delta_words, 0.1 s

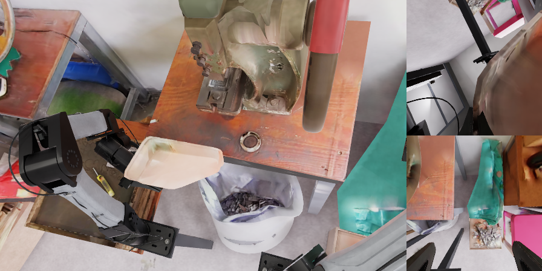R 256 550 172, 14 89 44, 96 -1 -28, 92. L -327 773 176, 72 40 -57, 70 -42 58, 5. Camera 870, -24 90 36, 97 25 0

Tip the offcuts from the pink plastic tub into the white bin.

R right 0 tipaway 0 L left 19 up 12 away 7 tipaway 11 cw 3 tipleft 3 close 5
